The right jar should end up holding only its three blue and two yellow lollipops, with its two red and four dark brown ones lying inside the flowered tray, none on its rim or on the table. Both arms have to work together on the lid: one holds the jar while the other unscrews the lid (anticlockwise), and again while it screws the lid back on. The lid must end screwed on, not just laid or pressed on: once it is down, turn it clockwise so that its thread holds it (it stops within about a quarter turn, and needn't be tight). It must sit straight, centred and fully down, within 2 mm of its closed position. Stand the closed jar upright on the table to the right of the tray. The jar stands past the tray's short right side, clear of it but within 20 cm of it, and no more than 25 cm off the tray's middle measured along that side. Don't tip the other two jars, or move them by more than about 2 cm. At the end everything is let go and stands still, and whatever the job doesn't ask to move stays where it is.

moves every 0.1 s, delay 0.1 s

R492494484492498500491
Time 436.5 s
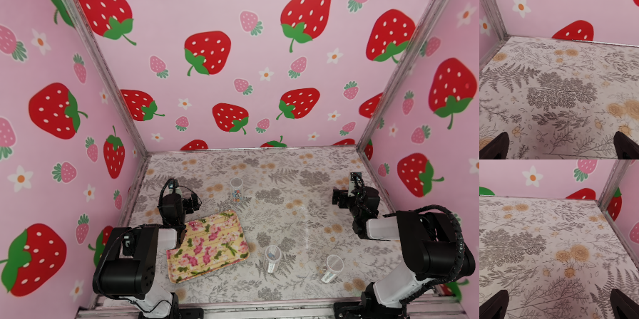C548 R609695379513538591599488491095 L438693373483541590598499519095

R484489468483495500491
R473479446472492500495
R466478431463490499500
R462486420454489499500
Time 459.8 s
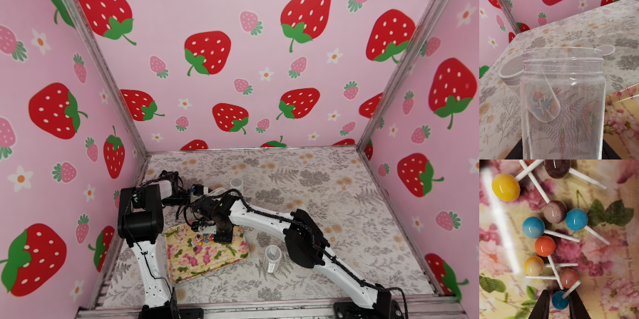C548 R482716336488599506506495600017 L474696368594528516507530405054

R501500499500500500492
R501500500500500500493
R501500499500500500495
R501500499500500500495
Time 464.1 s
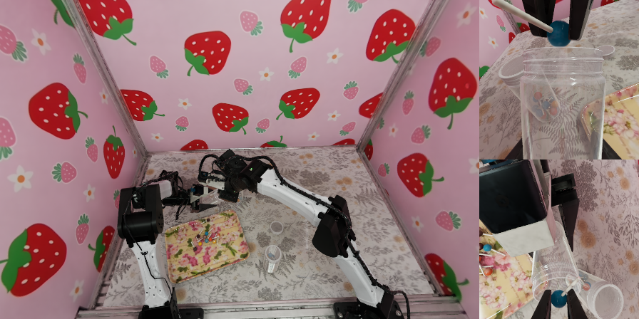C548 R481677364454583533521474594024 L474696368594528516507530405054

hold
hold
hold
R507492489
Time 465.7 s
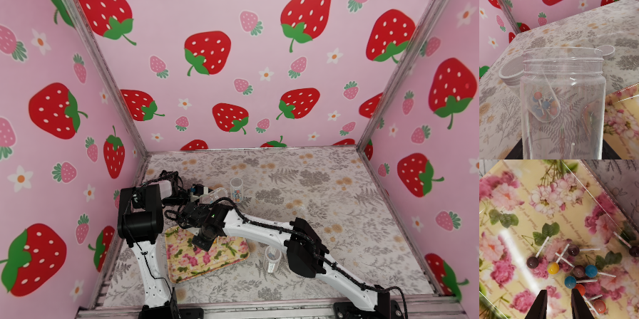C548 R463706329467593515540499592024 L474696368594528516507530405054

R500495497498503501500
R500495498
R499495498
R499495499
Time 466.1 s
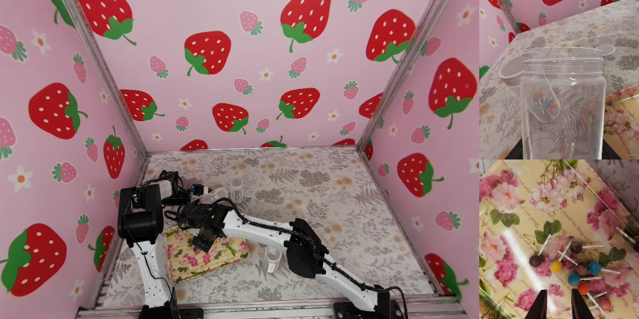C548 R463706329467593515543501590024 L474696368594528516507530405054

R499495499
R499495500
R500496500
R500496500
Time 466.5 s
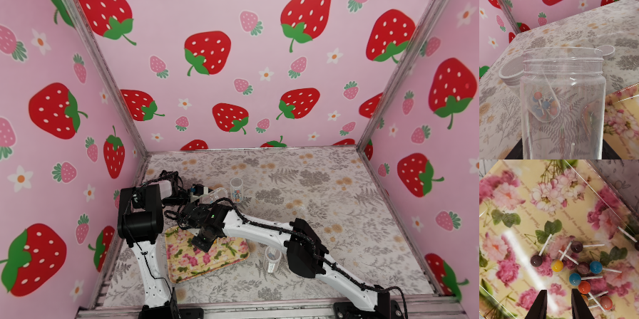C548 R463706328467593514543501590024 L474696368594528516507530405054

R499496500
R500496500
R500496500
R500496500
R500496500
R500497501
R500497500
R500497500
R500497500
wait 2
R500503500
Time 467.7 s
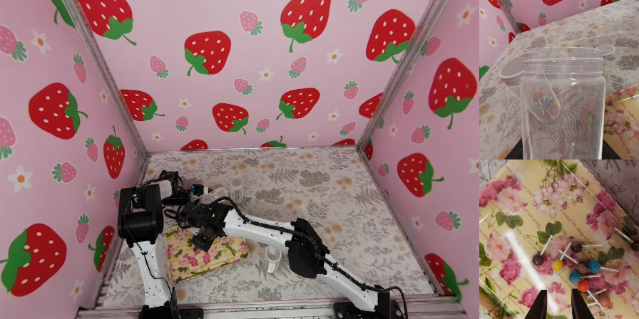C548 R463705328466593515543501590024 L474696368594528516507530405054

R500503500
R500502500
R500502501
R497509501498504499500
R495517500496507499500
R491523502496507499500
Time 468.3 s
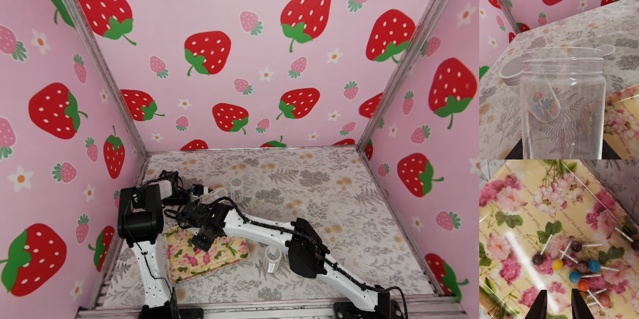C548 R462703329465592515545502589024 L474696368594528516507530405054

R492535502496505498500
R496542501496503496500
R498540500497502495500
R497532501498501497500
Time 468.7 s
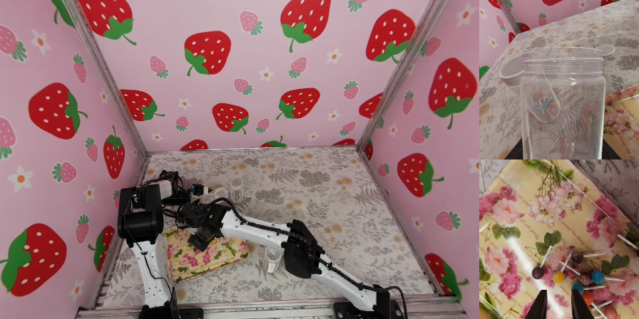C548 R460709330466593515548504588024 L474696368594528516507530405054

R496527501
R497522501
R497520500
R499521500498501498500
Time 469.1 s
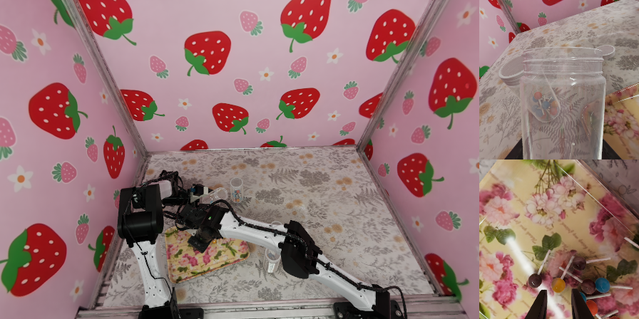C548 R460710330466593515548504588024 L474696368594528516507530405054

R499521500498501497500
R499521499498501497500
R500521499498501497500
R504519498498501496500
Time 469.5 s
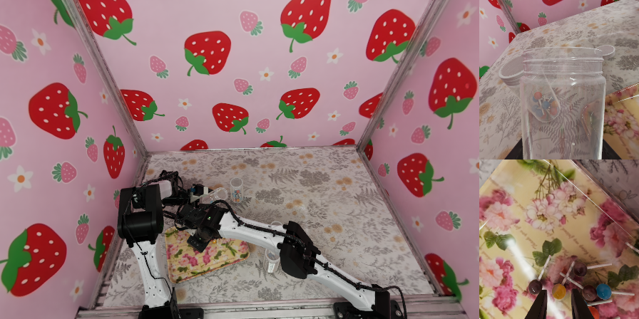C548 R459714330466593515549504587024 L474696368594528516507530405054

R503511498
R502504498
hold
hold
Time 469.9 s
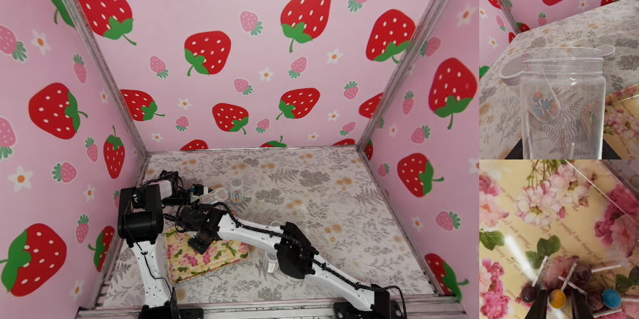C548 R460716330468594514549504587024 L474696368594528516507530405054

hold
hold
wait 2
R499500500500499501495
R499500500500499500495
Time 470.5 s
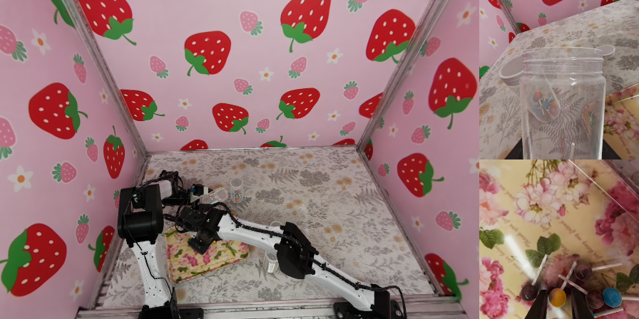C548 R460716330468594514549504587023 L474696368594528516507530405054

R499500500500499500490
R499500501500500500490
R501500500500500500492
R501500500500500500493
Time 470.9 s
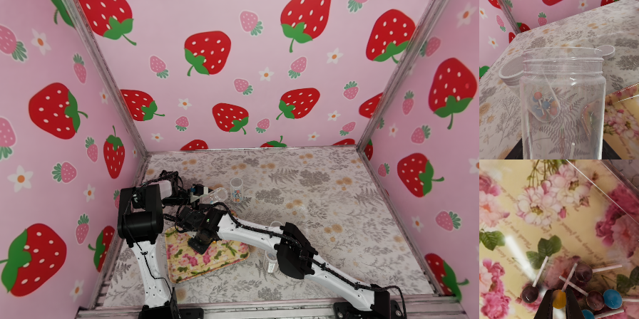C548 R459716330468594514549504587013 L474696368594528516507530405054

R501500500500500500495
R501500500500500500495
R506486498500500500505
R511472496
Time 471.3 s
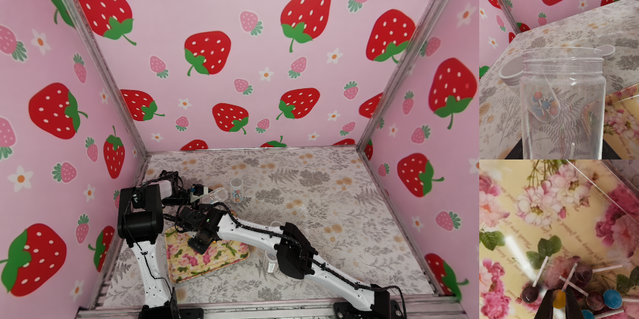C548 R460715330468594514549504587013 L474696368594528516507530405054

R522453502502500502500
R529435509505500505500
R533418521509500511500
R530407535513500517500
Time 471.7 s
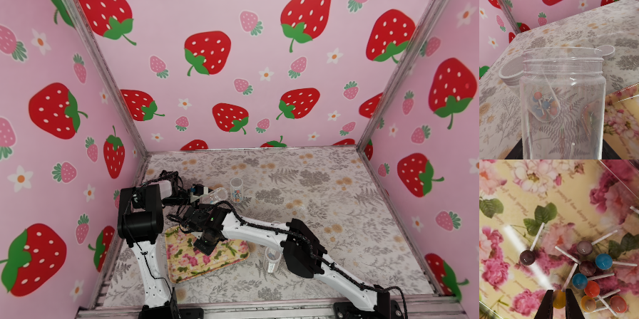C548 R469707328471595513549503587013 L474696368594528516507530405054

R531407542515500519500
R531413542516500518500
R530422540515499517500
R529426539515498516500
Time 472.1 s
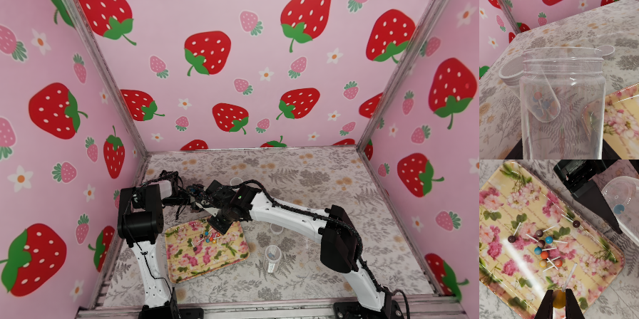C548 R481683341458587525551500586013 L474696368594528516507530405054

R517444547512497513500
R505459554510497510500
R492479552507497507500
R486498546504497504500
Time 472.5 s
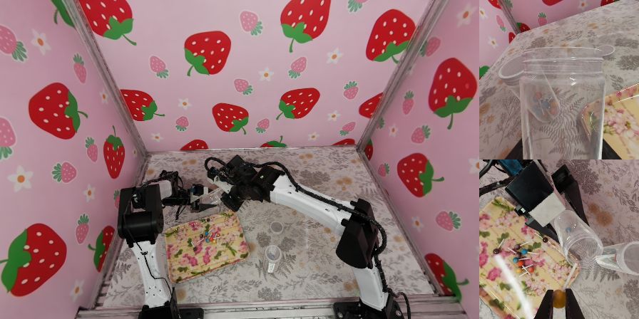C548 R483669359447578534552497586013 L474696368594528516507530405054

R488517526500497500500
R491523512499497499500
R495511504
R497499503
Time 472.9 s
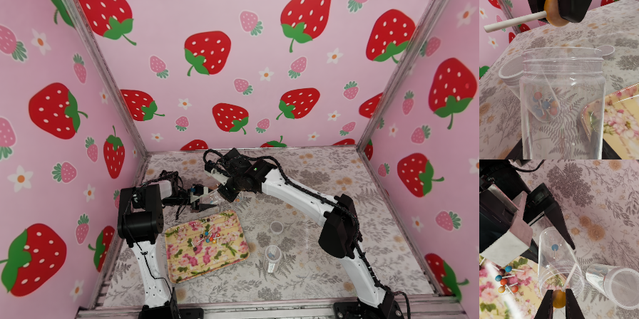C548 R481676363449580531550498587013 L474696368594528516507530405054

R497496503502499502500
R497496504
R497495504
R498495504
R498496503
R498496503
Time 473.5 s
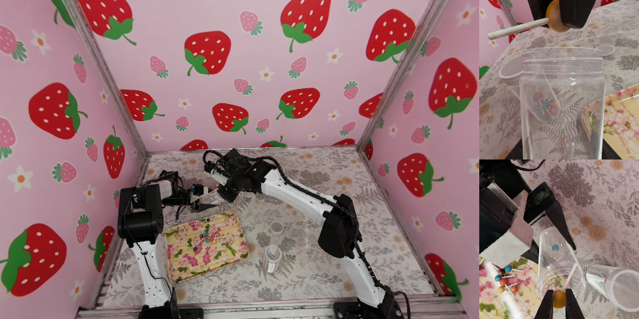C548 R481676363448579532549498587013 L474696368594528516507530405054

R499497502
R500498501
hold
hold
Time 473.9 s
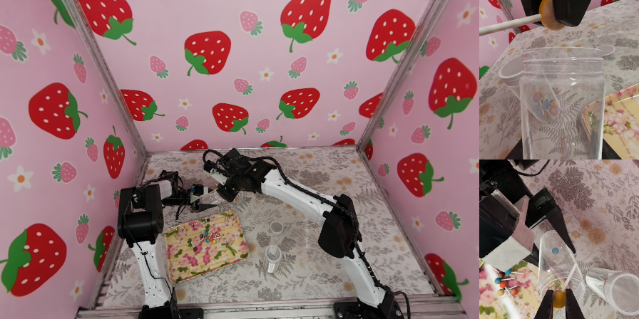C548 R480675364447579532549497587013 L474696368594528516507530405054

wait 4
R501499501500500500514
R500499500500500500511
R500499500500500500507
hold
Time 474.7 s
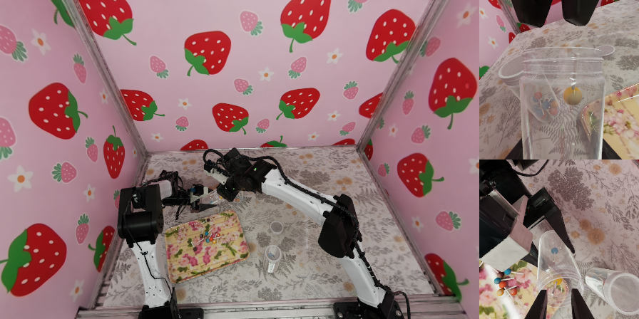C548 R480675364447579532549498587024 L474696368594528516507530405054

hold
hold
R506490491
R511481483
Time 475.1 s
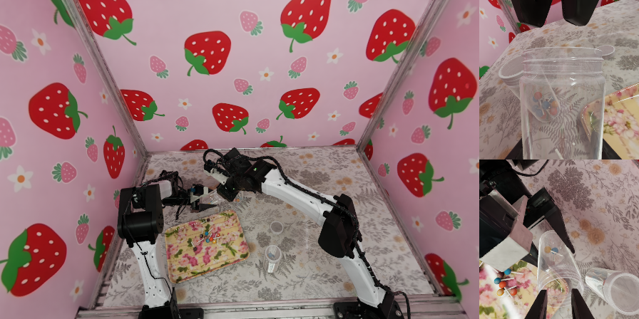C548 R480675364447579532549498587024 L474696368594528516507530405054

R514488461502494498500
R515492444505488496500
R503500448509477493500
R486505463514468491500
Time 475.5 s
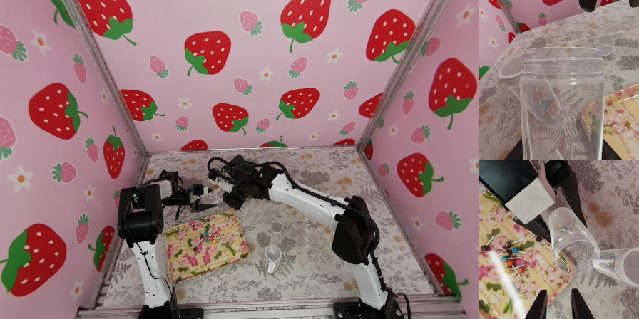C548 R487677350450582526540495591024 L474696368594528516507530405054

R478515480516463489500
R480526482515460485500
R480534482515458483500
R481536478514456481500
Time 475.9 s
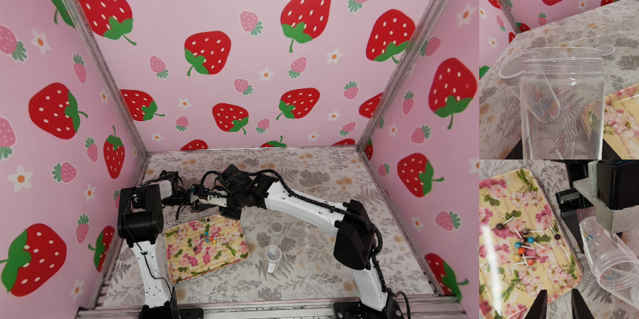C548 R479683345451584520499476597024 L474696368594528516507530405054

R482535474513455480500
R483533474513455480500
R486535474513456479500
R490537474513456478500
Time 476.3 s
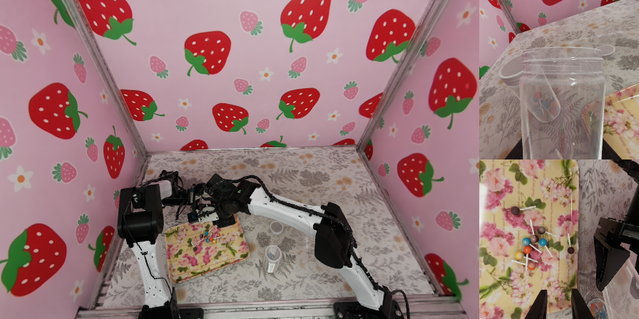C548 R471691339457589513455466582024 L474696368594528516507530405054

R491539475513456477500
R493539476513457477500
R498535479511464479500
R503530481509470481500
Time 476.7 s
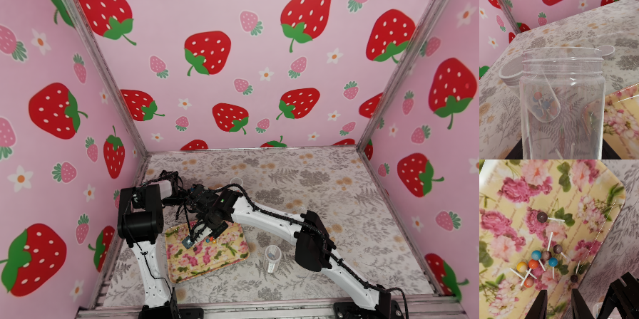C548 R465699334465593511425465556024 L474696368594528516507530405054

R509521487505481485500
R510513492503489489500
R512510494501494491500
R510509495500497493500
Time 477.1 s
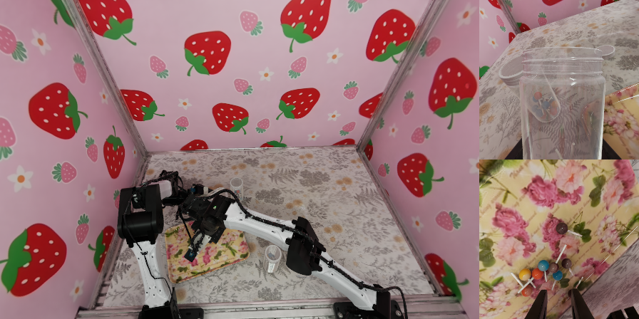C548 R465701332470595511415468542024 L474696368594528516507530405054

R509510495499498494500
R508510495499499494500
R506510495499499495500
R505508496499500496500
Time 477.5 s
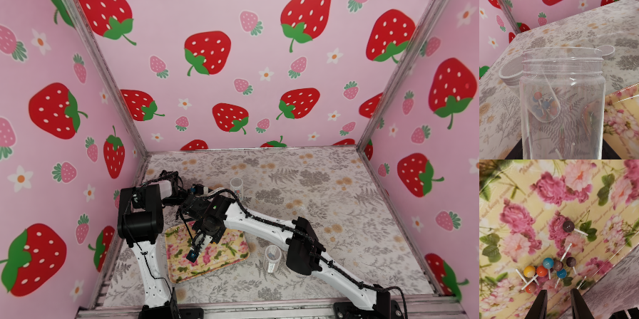C548 R467703331474596510413472541024 L474696368594528516507530405054

R502504496
R500500498
hold
hold
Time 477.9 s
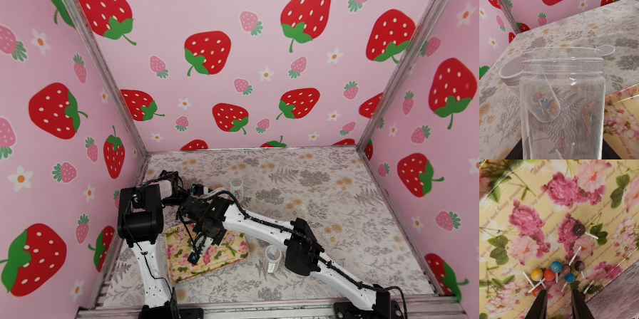C548 R467704331475596510412473540024 L474696368594528516507530405054

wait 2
R498506500501496500500
R497512500502491499500
R496519500502491499500
R495526500501493498500
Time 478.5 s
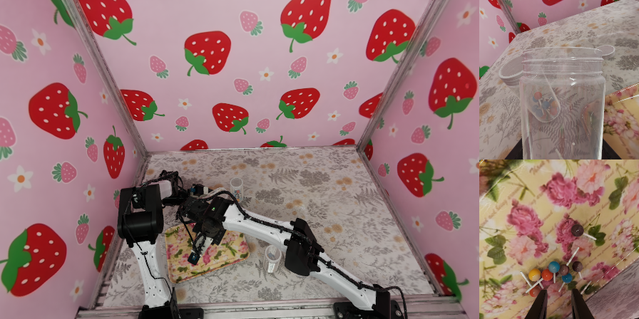C548 R466705331475596510411473536024 L474696368594528516507530405054

R496527500500496498500
R496524500
R496514500
R495508501
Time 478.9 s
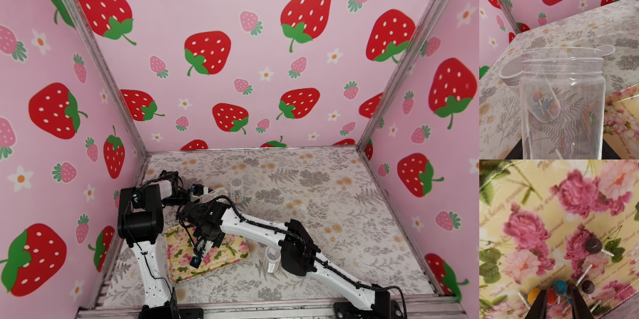C548 R466712331477597509409476534024 L474696368594528516507530405054

R496508500
R498510500
R499511499
R500510499
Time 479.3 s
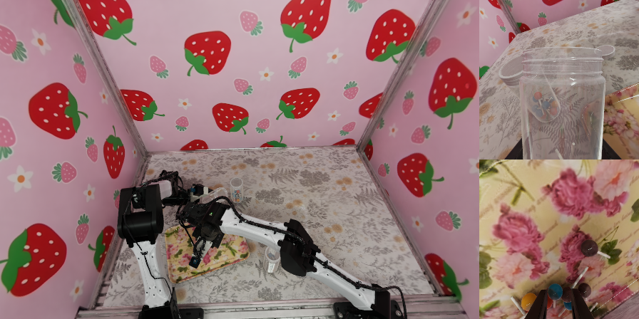C548 R465714331476597510409474534024 L474696368594528516507530405054

R499506499
R499505499
R500505499
R500505499
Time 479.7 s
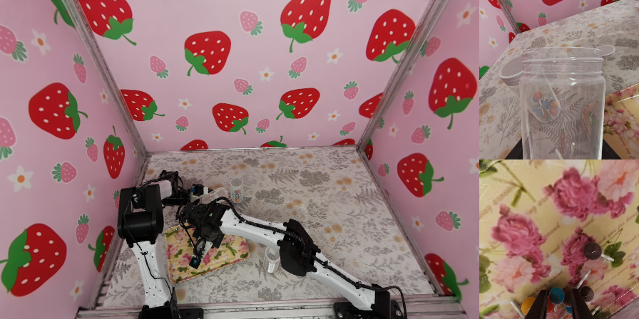C548 R465714331476597510409474534024 L474696368594528516507530405054

R500505499
R500503499
R500502499
hold
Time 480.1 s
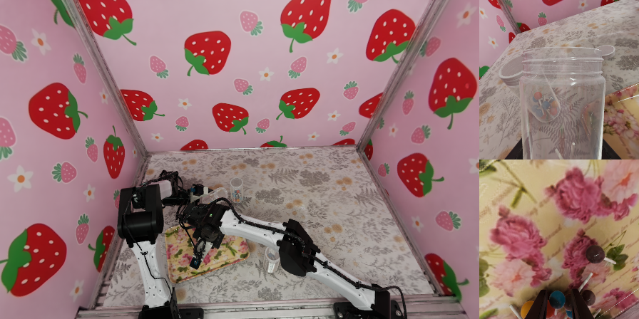C548 R465715331476597510409474533024 L474696368594528516507530405054

hold
hold
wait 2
R501499501500500500495
R501499502500500500495
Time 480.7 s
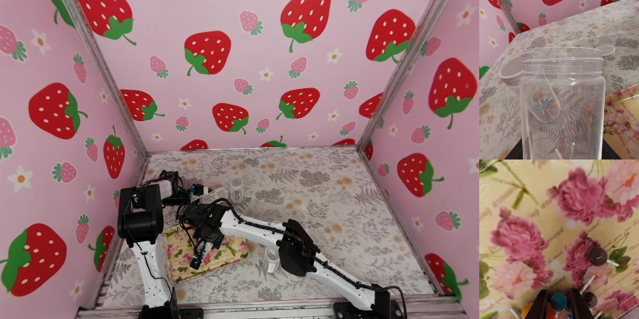C548 R465715331476597510409475533023 L474696368594528516507530405054

R501499502500500500490
R501499502500500500490
R505483501500500500492
R510466499500500500494
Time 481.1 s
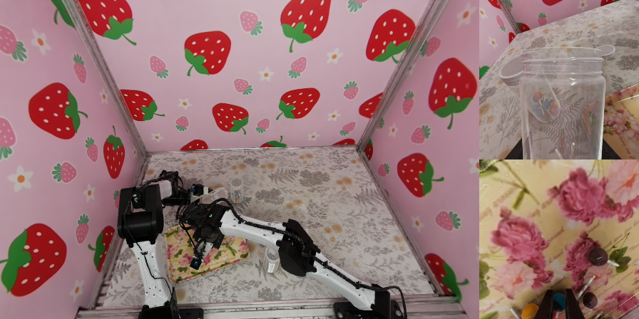C548 R465715331477597509409475532013 L474696368594528516507530405054

R520444507503503505495
R529422514506505509495
R534402526511507516505
R529390541516509523500
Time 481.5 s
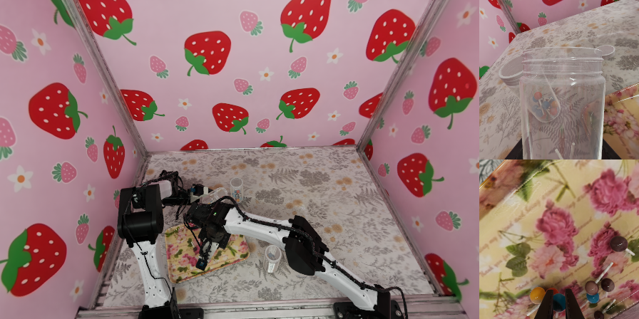C548 R475705330478597510409476534013 L474696368594528516507530405054

R529396547518510525500
R530406545518510523500
R519429551515508518500
R508445559512506515500
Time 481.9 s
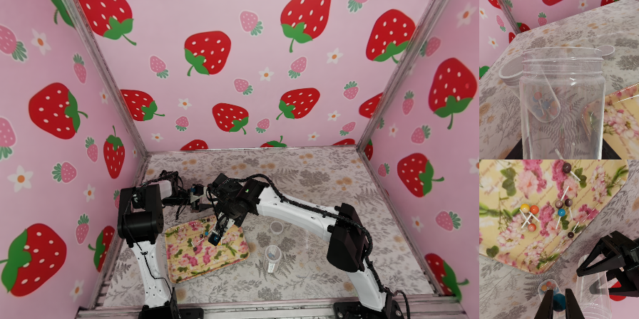C548 R485678344460588526420453538013 L474696368594528516507530405054

R494469561509503511500
R486487558506501507500
R484508536502499503500
R487518517
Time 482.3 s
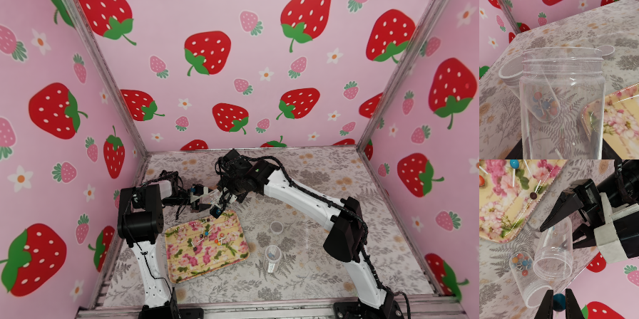C548 R481673363454582534427443537013 L474696368594528516507530405054

R495510503
R497496503501500503500
R497492503502500503500
R498492503502500503500
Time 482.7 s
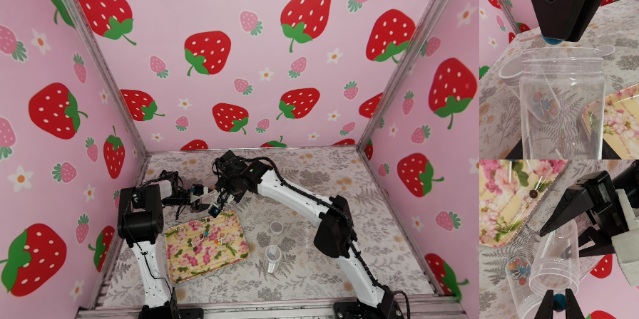C548 R481678363455584532425446538013 L474696368594528516507530405054

R498491503502500503500
R498491503502500503500
R498491503502500503500
R498491502
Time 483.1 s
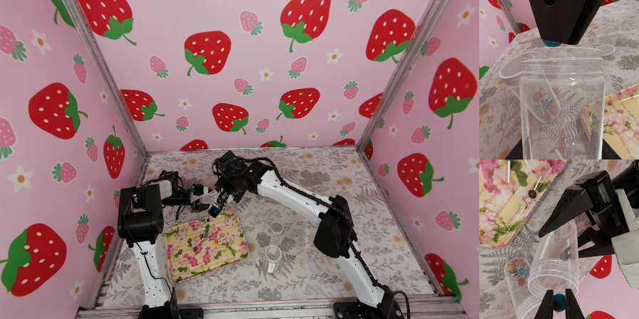C548 R480678364454583532426444537013 L474696368594528516507530405054

R499493501
R500493500
R501493500
R501494499
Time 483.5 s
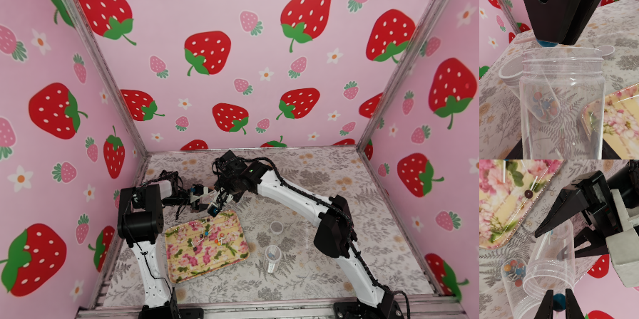C548 R480678364453582533426444537013 L474696368594528516507530405054

R501494499
R501494499
R501494500
R500495500
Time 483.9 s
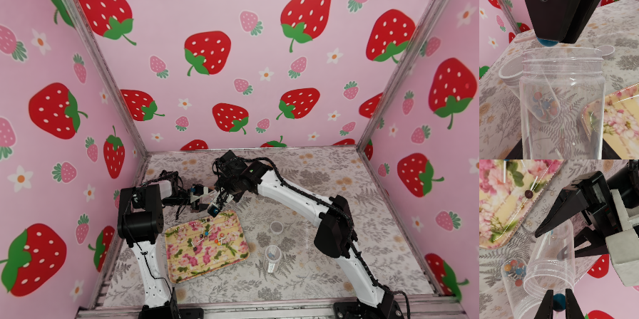C548 R480676364453582533426443536013 L474696368594528516507530405054

R500498500
hold
hold
hold
R500501500500500500514
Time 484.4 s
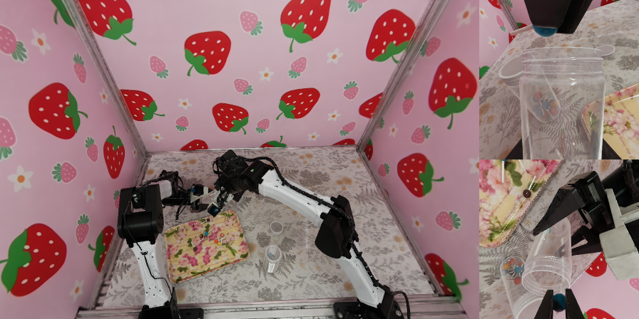C548 R480676364453582533426443536013 L474696368594528516507530405054

R500501500500500500511
R500501500499500500507
hold
hold
